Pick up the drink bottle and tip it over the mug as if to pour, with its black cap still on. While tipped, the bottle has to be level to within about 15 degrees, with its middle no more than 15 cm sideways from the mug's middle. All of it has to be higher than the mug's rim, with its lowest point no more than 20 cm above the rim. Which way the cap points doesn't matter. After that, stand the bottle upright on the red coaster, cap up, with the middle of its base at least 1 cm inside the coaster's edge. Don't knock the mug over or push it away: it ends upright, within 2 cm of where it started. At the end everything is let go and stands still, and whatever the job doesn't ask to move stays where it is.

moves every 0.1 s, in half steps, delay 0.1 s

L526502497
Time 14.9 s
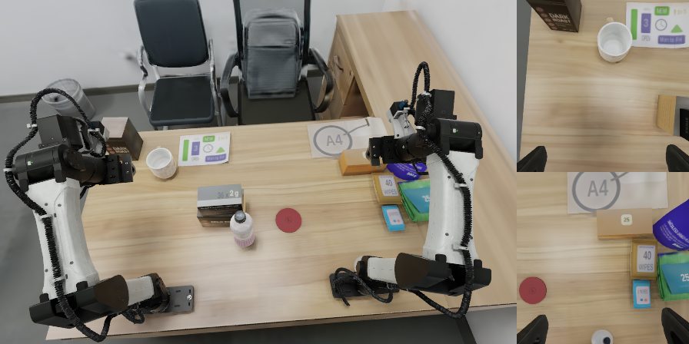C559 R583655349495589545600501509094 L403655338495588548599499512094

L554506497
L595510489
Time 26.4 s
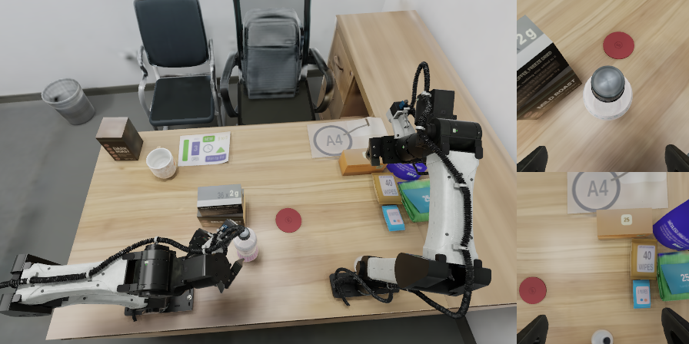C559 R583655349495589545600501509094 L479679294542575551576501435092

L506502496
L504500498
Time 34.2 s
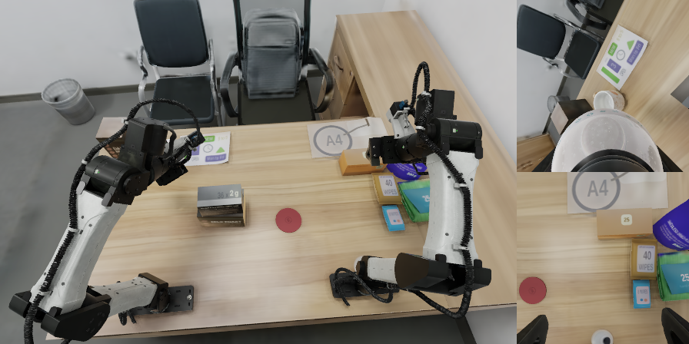C559 R583655349495589545600501509094 L441648348496570572548564440066

L441522619537532548490
L443516617539532548490
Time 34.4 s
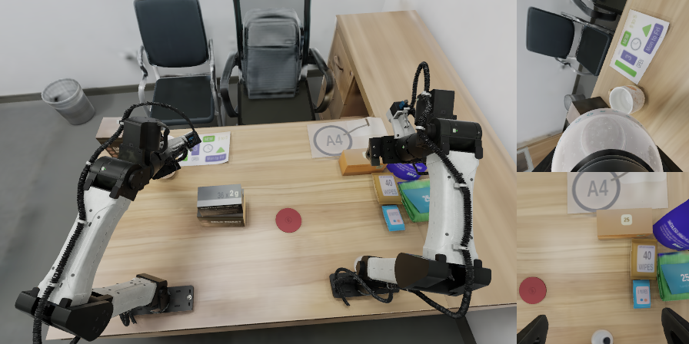C559 R583655349495589545600501509094 L433653356490566575536572441066

L446512613542532546490
L446512611542530546490
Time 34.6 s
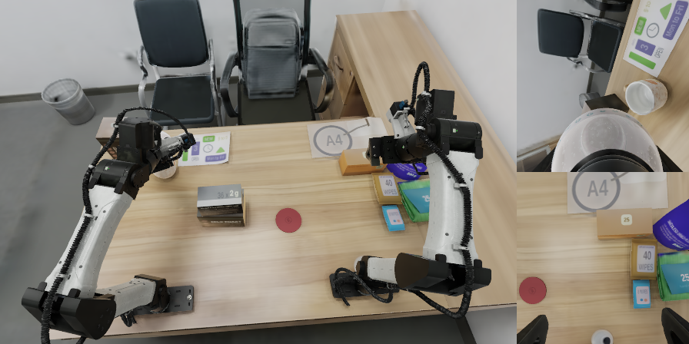C559 R583655349495589545600501509094 L425657364485559580522580445066

L444512609542528546490
L444516609540528546490
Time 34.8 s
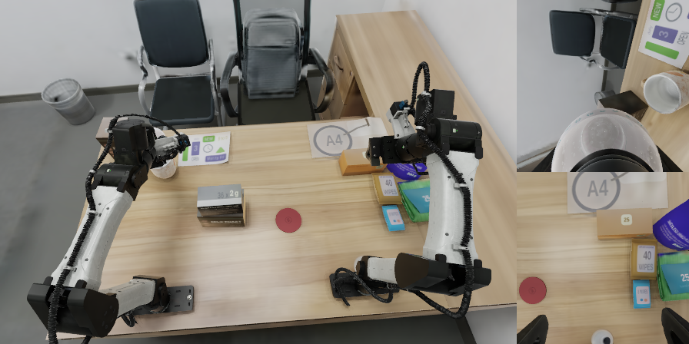C559 R583655349495589545600501509094 L420659368482553583514585449066

L448518601536528542490
L453514592534526540490
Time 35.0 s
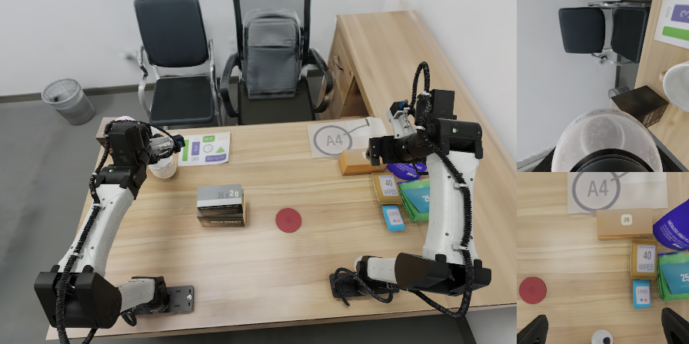C559 R583655349495589545600501509094 L413663375479547586504588453066

L462504578532526534490
L466500568531524528490
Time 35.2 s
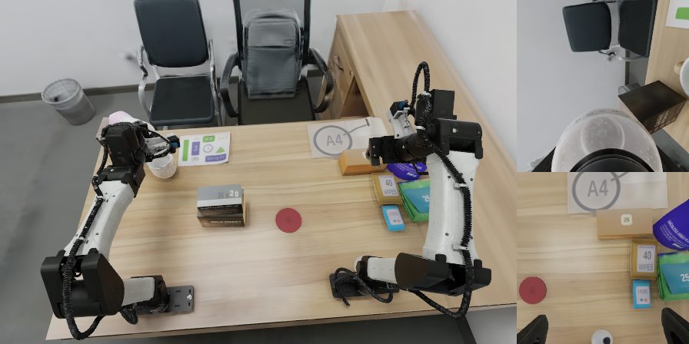C559 R583655349495589545600501509094 L407667380478542588495590456066

L477496557527522522490
L485498545521520517490
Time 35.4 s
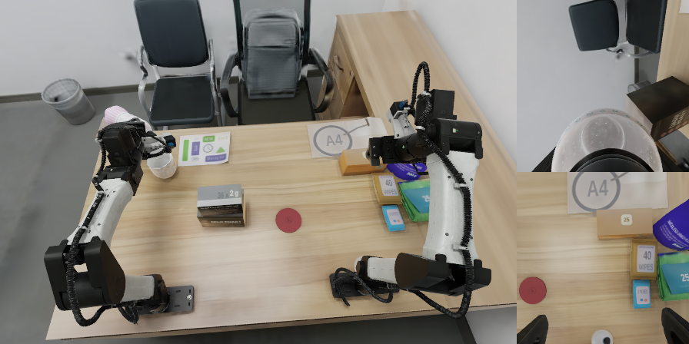C559 R583655349495589545600501509094 L403667384477536590489591460066

L498498534517520513490
L506500528513518511490
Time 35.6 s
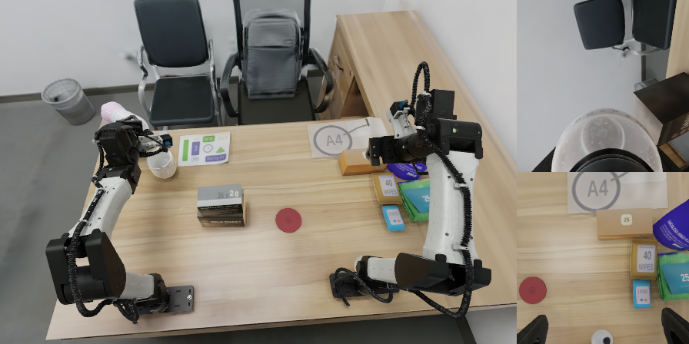C559 R583655349495589545600501509094 L400667386478532592485592464066

L511504523512516507490
L511508519510514505490
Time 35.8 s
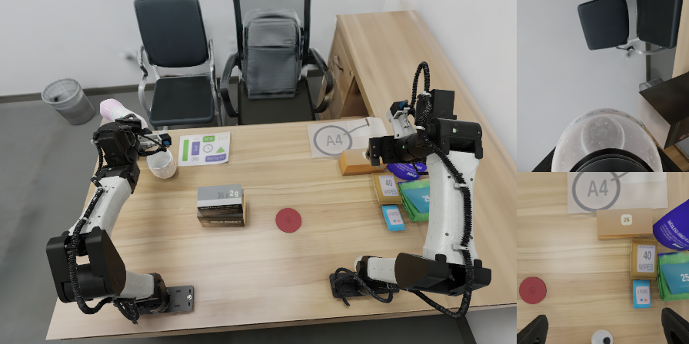C559 R583655349495589545600501509094 L400666387478530593483592466066

L511510517508514502490
L511510515506514502490
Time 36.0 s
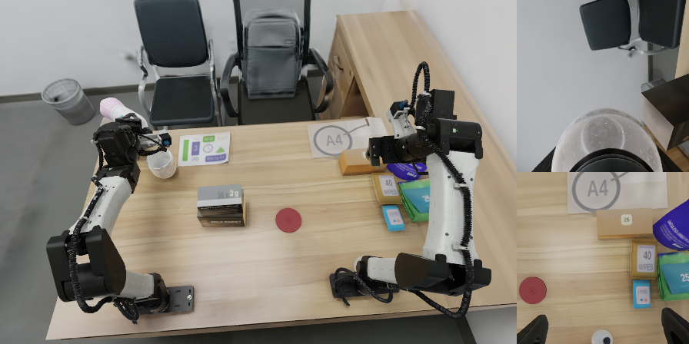C559 R583655349495589545600501509094 L400666387479530593482593467066

L511512515506512502490
L511512515506512502490
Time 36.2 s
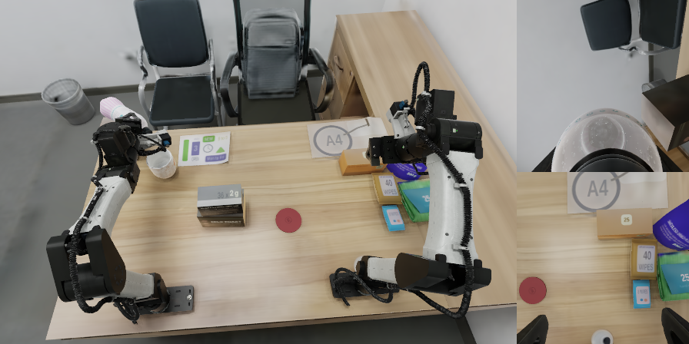C559 R583655349495589545600501509094 L400666387479529593482593467066

L511510513506510502490
L508500508506508502490
